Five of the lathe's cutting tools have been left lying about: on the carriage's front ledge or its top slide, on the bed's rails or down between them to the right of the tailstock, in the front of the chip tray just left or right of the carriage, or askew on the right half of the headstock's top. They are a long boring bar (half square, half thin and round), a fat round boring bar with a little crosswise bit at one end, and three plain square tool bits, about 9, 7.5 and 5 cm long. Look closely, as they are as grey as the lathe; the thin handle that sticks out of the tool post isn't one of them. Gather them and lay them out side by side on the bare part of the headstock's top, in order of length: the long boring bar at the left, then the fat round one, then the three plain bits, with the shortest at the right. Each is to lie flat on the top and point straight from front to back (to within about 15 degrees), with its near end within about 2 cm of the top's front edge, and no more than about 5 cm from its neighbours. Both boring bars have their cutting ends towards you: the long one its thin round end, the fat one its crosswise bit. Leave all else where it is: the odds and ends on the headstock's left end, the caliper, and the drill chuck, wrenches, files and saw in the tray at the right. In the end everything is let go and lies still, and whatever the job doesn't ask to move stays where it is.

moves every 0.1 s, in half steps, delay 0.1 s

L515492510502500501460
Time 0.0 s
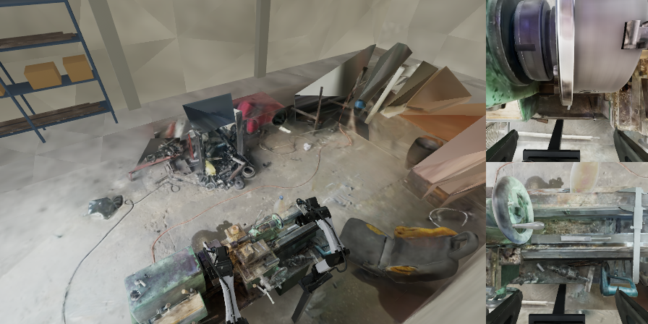C543 R596834469477588541587500549092 L464836392476590536586503550092

L531484518505500503460
L550474529510498504460
L557460536514496504477
L559454537517492506489
L557456536517490506500
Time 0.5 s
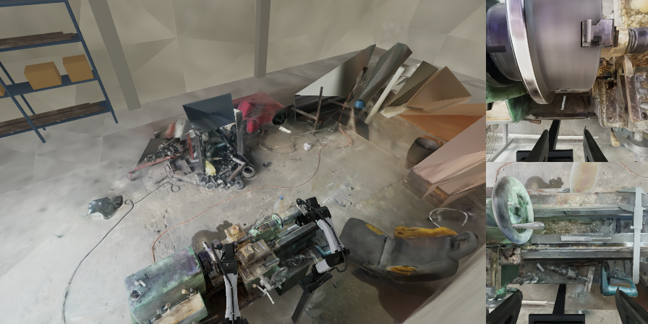C543 R596834469477588541587500549092 L475834398477589540589503546031

L559458535519488507500
L559458535519488507500
L560460533519488507500
L559462535522488507500
L561464534522486507500
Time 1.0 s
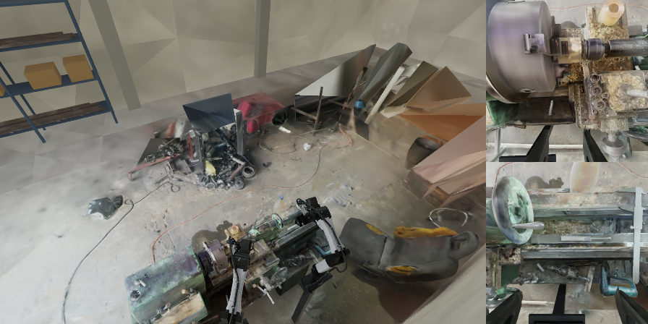C543 R596834469477588541587500549092 L490829405474585546589502546031

L561466534522486507500
L562470537523486508500
L562474537523486508500
L559478537523486508500
L560482540523486508500
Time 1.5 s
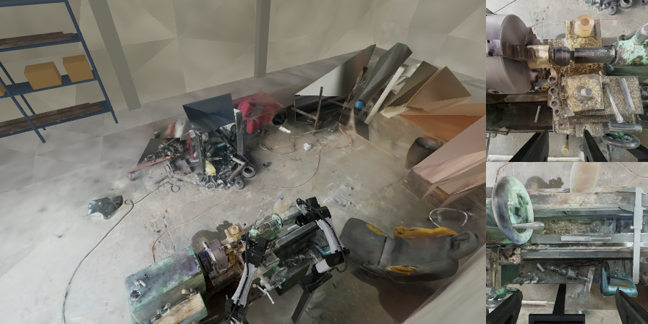C543 R596834469477588541587500549092 L506827412469579553587501549031

L558490544523484508500
L555496547523484508500
L551504551522484509500
L548508552522484509500
L546514555523484508500
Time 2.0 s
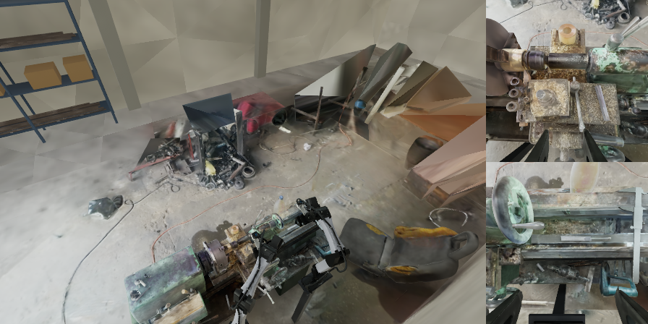C543 R596834469477588541587500549092 L519831420461573557584503554031

L546518555523484508500
L537520550521484508500
L533522545521484508500
L526520538520484506500
L520516532518486505500
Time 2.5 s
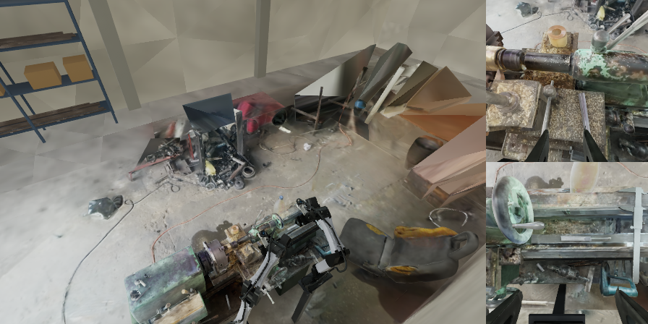C543 R596834469477588541587500549092 L526841429452567557579505561031

L514510526517488503500
L514508523515490502500
L513504520514492504500
L513504517512494503500
L512502515512494503500
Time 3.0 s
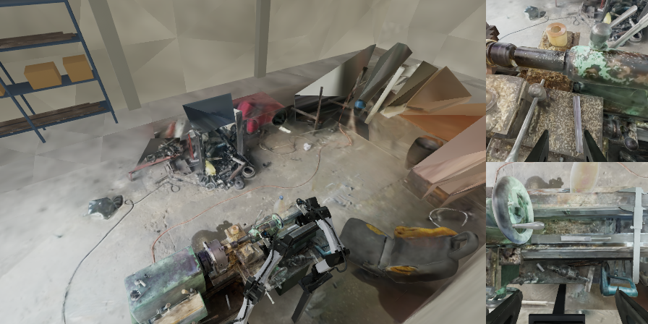C543 R596834469477588541587500549092 L528846432447564556576505565031

L510500514512496503500
L511502512512496503500
L510504511510496504500
L508510510506496506500
L510516511506496506500
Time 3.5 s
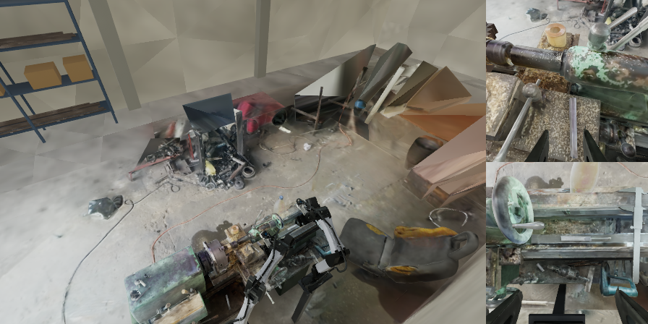C543 R596834469477588541587500549092 L528848434446562556574503567031

L509508508506498506500
L506496506507498504500
L507494504507500504500
L507494504507500504500
L507494504507500504500
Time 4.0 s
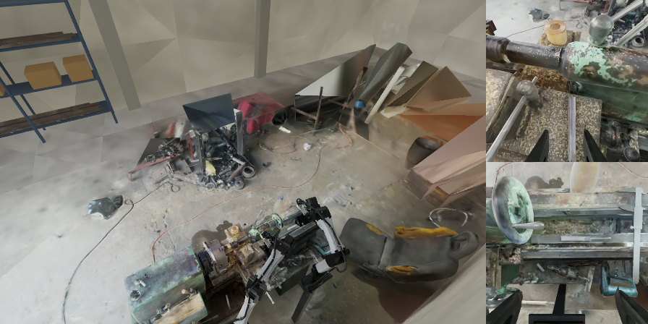C543 R596834469477588541587500549092 L529849434445562556573504568031

L507494504507500504500
L507496504
L504498505
L502496504
L501496503
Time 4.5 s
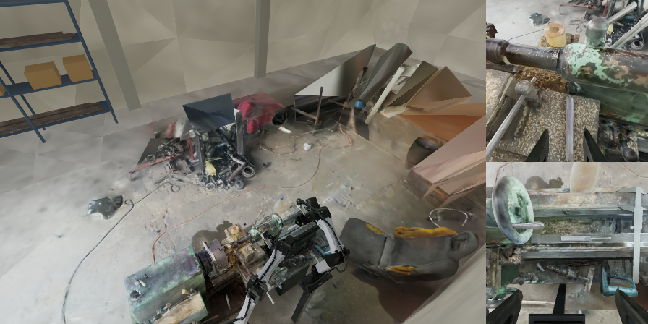C543 R596834469477588541587500549092 L529849434443559557573504568031

L502496501
hold
hold
hold
hold
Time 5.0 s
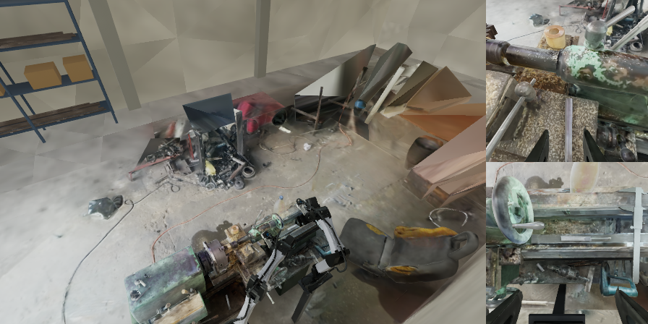C543 R596834469477588541587500549092 L530849435443559558573503568031

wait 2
L500502496494502494500
L501502491489504488500
L501508491484506480500
L499510494479508477500
L493514496478506479500
L487516501480504480500
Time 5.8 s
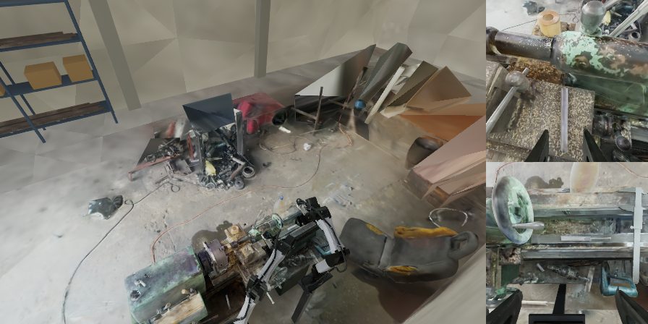C543 R596834469477588541587500549092 L532851434451568555575501566031

L483520504482502487500
L486522503485502490500
L487520501487502494500
L486522503489502495500
L485524505488500497500
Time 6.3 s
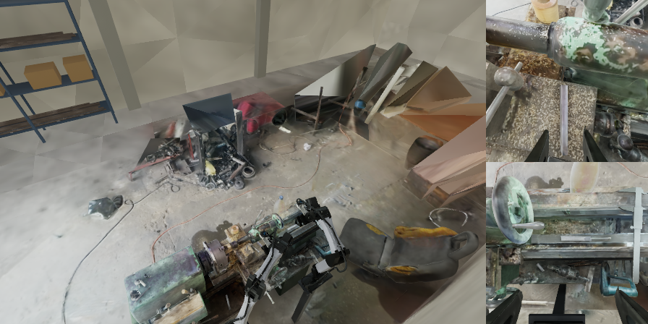C543 R596834469477588541587500549092 L531854435456574551576499565031

L482528503487500499500
L482530505488500500500
L483530508488500500500
L484528506487500501500
L485526505489500502500
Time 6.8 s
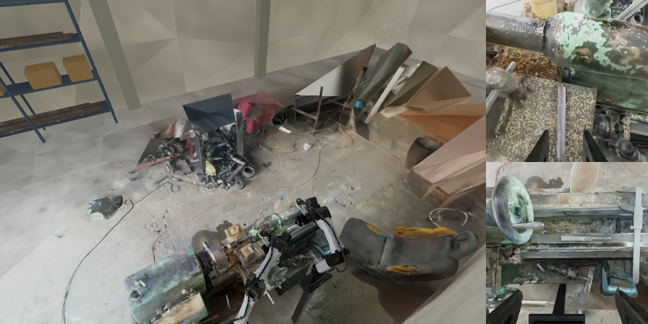C543 R596834469477588541587500549092 L531856436457576549575500566031

L487518501490500501500
L486506500493500500500
L486504500
L486504500
L488506500
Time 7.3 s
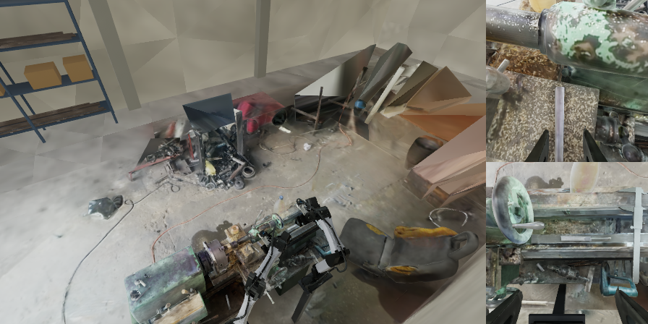C543 R596834469477588541587500549092 L530858437457577548575501566031

L493504500
L497502498
hold
hold
hold
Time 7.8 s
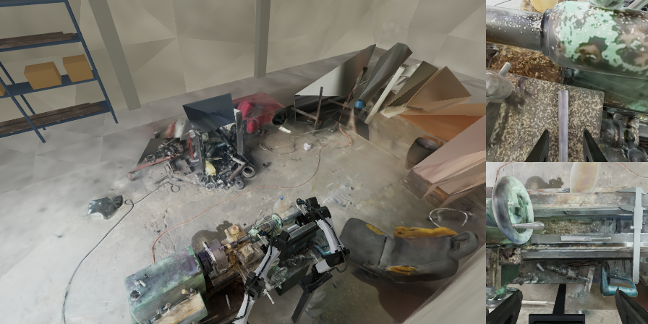C543 R596834469477588541587500549092 L529858437457578546575502566031

L498502499500500500469
L498500499500500500469
L498500499500500500490
L498502499500500500495
L498502499500500500495
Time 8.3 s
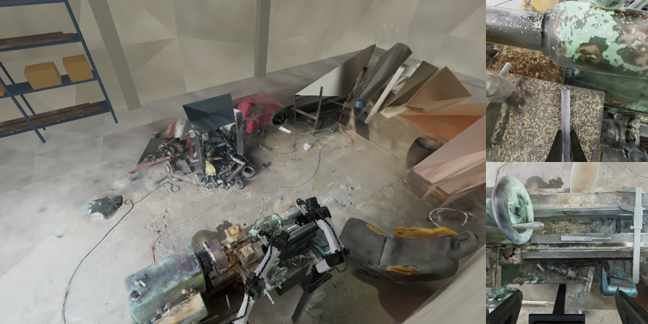C543 R596834469477588541587500549092 L529858436457578546575503566006

L498502499499500502495
L498480499503504499495
L496456500507508497495
L488430500509510496495
L480402502515512495495
L467370503521514492495
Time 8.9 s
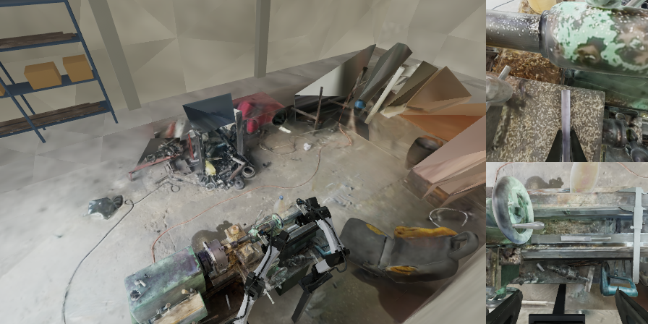C543 R596834469477588541587500549092 L528857437458578546578505563006

L456344498525516490495
L436332488527516491495
L424334482526518493495
L418354476522516495495
L422374474518516497495
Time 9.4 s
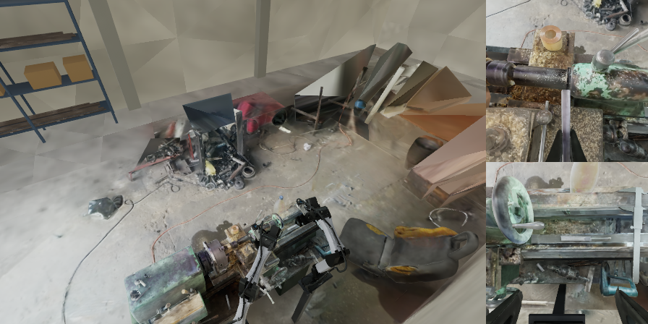C543 R596834469477588541587500549092 L515834436465575556582496557006

L429396474513514499495
L434412473510514499495
L434424470510512499495
L433428464510510499495
L431434459509508501495
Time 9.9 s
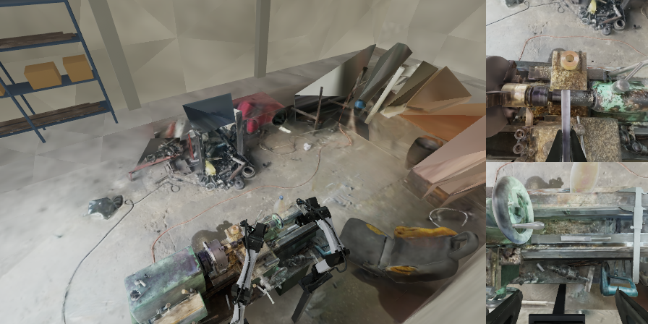C543 R596834469477588541587500549092 L499823432468574559585495553006

L432442462506508502495
L434452463504508500495
L434458463503508502495
L434462458503508502495
L435460457505508503495
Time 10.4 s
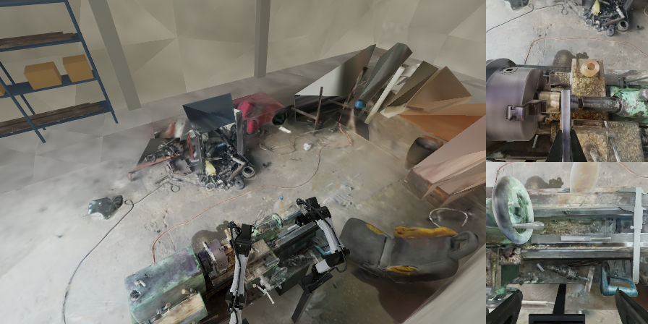C543 R596834469477588541587500549092 L483818426467575557585497552006

L435460457505508503495
L437462458505508503495
L438466456504508505495
L440470457504508505495
L441470455504508505495
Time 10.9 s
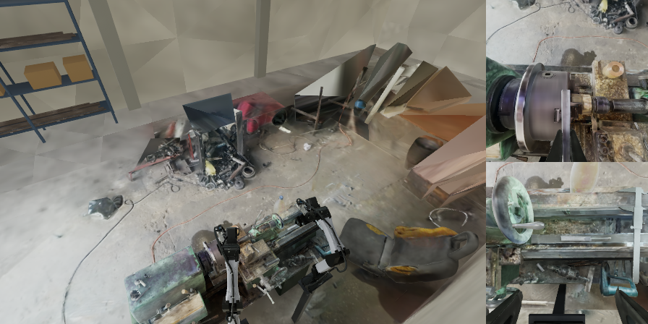C543 R596834469477588541587500549092 L466815417465576555585501553006

L441472455506508506495
L443474455506508506495
L446474454505508508495
L446476454505510508495
L447478457505510508495
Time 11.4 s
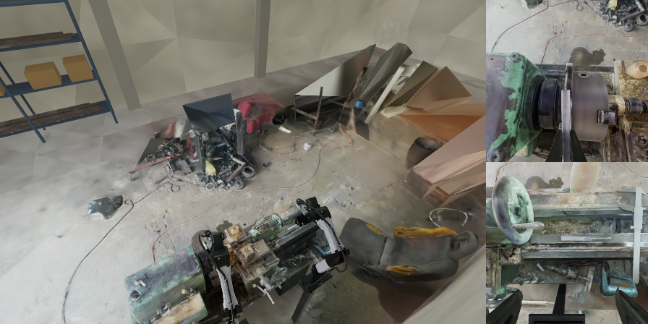C543 R596834469477588541587500549092 L450815408463577552584504554006

L448480455505510508495
L450480456505510508495
L451482455504510509495
L452484456505510510495
L454486457505510510495
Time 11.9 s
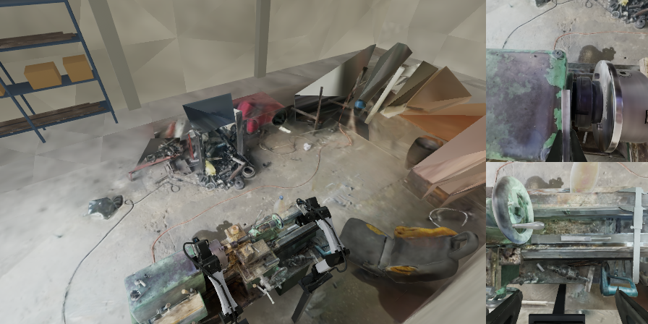C543 R596834469477588541587500549092 L435817397459578548583508556006

L454488457504510509495
L458490462504510509495
L462492466504510509495
L472494473505512508495
L479492477506512509495
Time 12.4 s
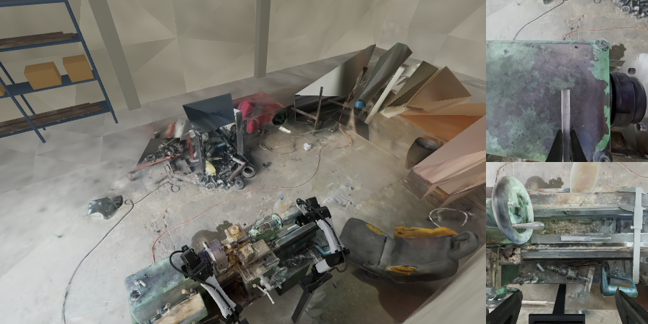C543 R596834469477588541587500549092 L423821387458579545582512556006

L488490485506512509495
L493490489507510507495
L497488493507510507495
L498488496506508506495
L503486499506508506495
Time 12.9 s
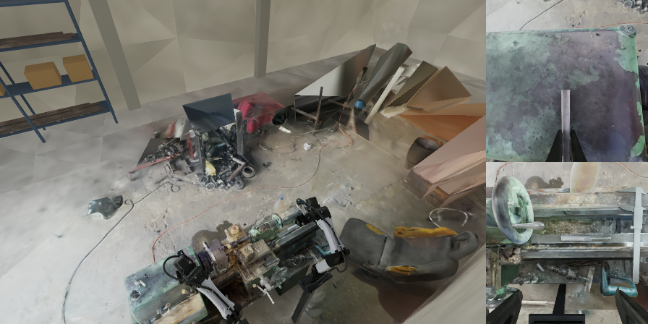C543 R596834469477588541587500549092 L419825383459579545584513553006

L502486501508506505495
L503488502508506505495
L506492502507506504495
L506496502505506503495
L508502503504506500495
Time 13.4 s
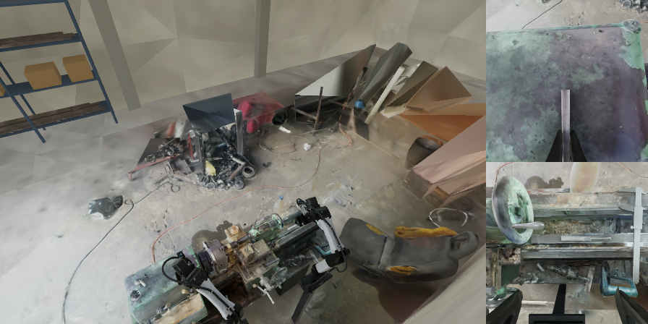C543 R596834469477588541587500549092 L418826383459578547584514552006

L508500503
L508500503
L508498503
L508498503
L508498503
L508498503
L508498503
L508498503
L507498504
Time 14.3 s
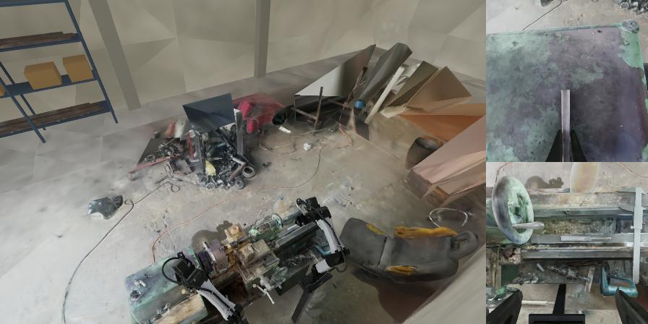C543 R596834469477588541587500549092 L418826383459577548585513551006

L505498503
L503498502
L503498502
hold
hold
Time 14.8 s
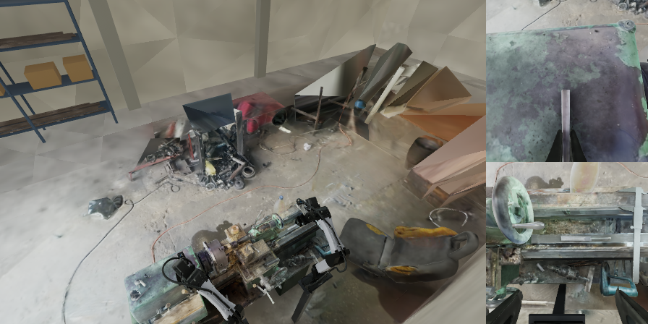C543 R596834469477588541587500549092 L419826383460578549585513550006

hold
hold
L500498500499500502518
L500498500499500502518
L498498499499498502513
L496498500
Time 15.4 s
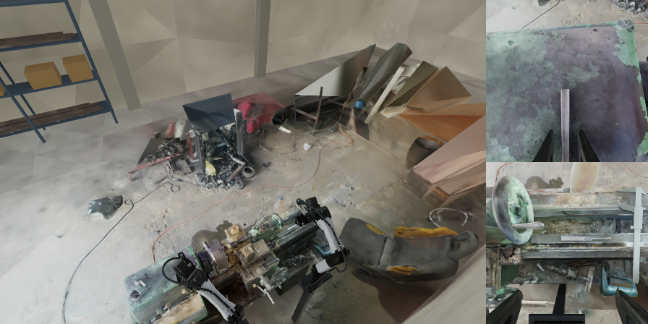C543 R596834469477588541587500549092 L419826383460578549586512550022

L497498498
L497498498
L505482496501500506500
L514464492502504508500
L540452497504510509500
L561440505508518514500
L579444514508524514500
L585452519506526513500
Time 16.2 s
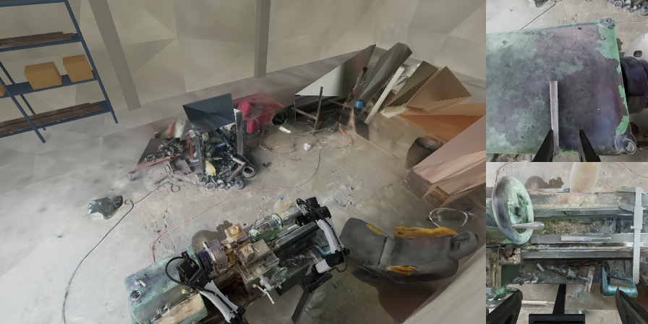C543 R596834469477588541587500549092 L427821383462577552589514544022

L586466521505528510500
L582476521504528509500
L583488519501528506500
L583502519498528503500
L583512519494528501500
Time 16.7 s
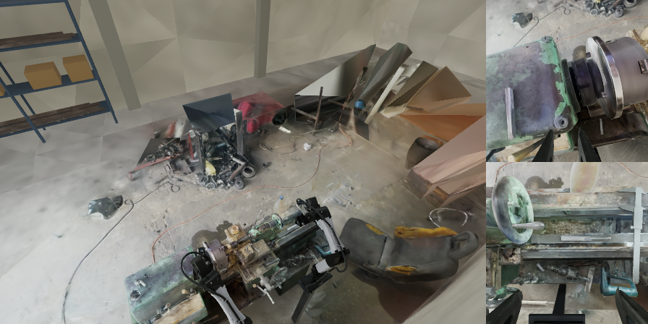C543 R596834469477588541587500549092 L446816388470573562595517525022

L581514518494528501500
L580516515494526501500
L579516514497526501500
L580518513497526501500
L579518514498526499500
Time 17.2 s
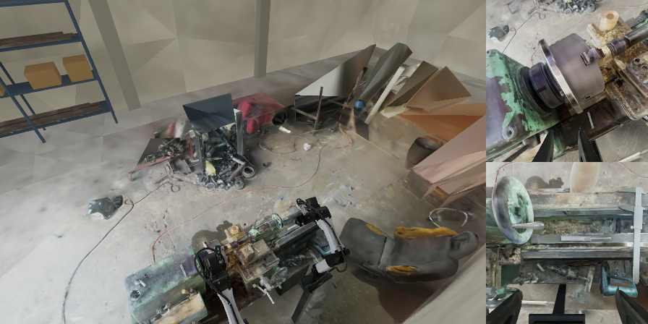C543 R596834469477588541587500549092 L465819392485575564598518501022

L578518516498526499500
L576518518498524499500
L578520516498524499500
L578520516498524499500
L576520515498524499500
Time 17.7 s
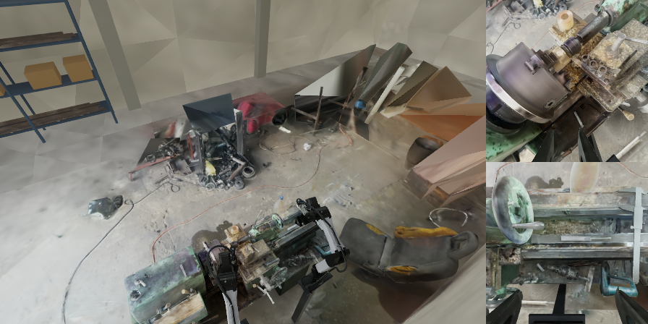C543 R596834469477588541587500549092 L483824395501577564596518478022

L576520515498524499500
L579524514498522499500
L579526514498522499500
L576528515498522499500
L575530517497522501500
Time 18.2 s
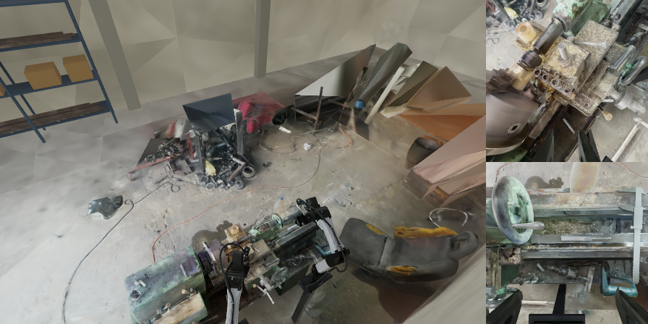C543 R596834469477588541587500549092 L501828398514577562589517458022

L575536519497522501500
L576542522494520501500
L572548524493520503500
L572548524493518503500
L570552528493518503500
